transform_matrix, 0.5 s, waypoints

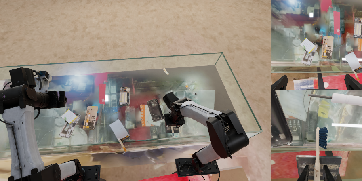R 227 -210 24, 2 1 -100, -1 -100 -1, 25. L 267 346 310, 45 0 -89, 1 -100 1, 95. Camera -99 7 923, 54 -3 -84, -7 -100 -2
right matrix: 1.000 -0.009 0.025 0.227 -0.010 -1.000 0.014 -0.210 0.025 -0.014 -1.000 0.024; gripper: 0.025
left matrix: 0.892 0.013 0.451 0.267 0.016 -1.000 -0.004 0.346 0.451 0.010 -0.893 0.310; gripper: 0.095

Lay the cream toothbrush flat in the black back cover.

right matrix: 1.000 -0.007 0.009 0.222 -0.007 -1.000 0.005 -0.213 0.009 -0.006 -1.000 0.016; gripper: 0.006
left matrix: 0.893 0.013 0.451 0.267 0.016 -1.000 -0.004 0.346 0.451 0.011 -0.893 0.310
